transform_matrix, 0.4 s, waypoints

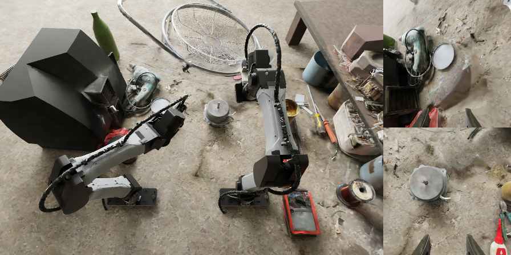R 318 -214 280, 46 5 -89, 9 -100 -1, 40. L 270 94 191, 78 7 -62, -37 -75 -55, 39. Camera -196 -26 920, 51 1 -86, 1 -100 -1
right matrix: 0.882 0.089 0.463 0.318 0.076 -0.996 0.046 -0.214 0.466 -0.005 -0.885 0.280; gripper: 0.040
left matrix: 0.502 -0.367 0.783 0.270 -0.658 -0.749 0.071 0.094 0.561 -0.551 -0.617 0.191; gripper: 0.039

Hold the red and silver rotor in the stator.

right matrix: 0.867 0.177 0.466 0.367 0.155 -0.984 0.087 -0.156 0.474 -0.003 -0.880 0.233
left matrix: 0.120 -0.302 0.946 0.281 -0.904 -0.427 -0.022 -0.016 0.411 -0.852 -0.324 0.128; gripper: 0.038
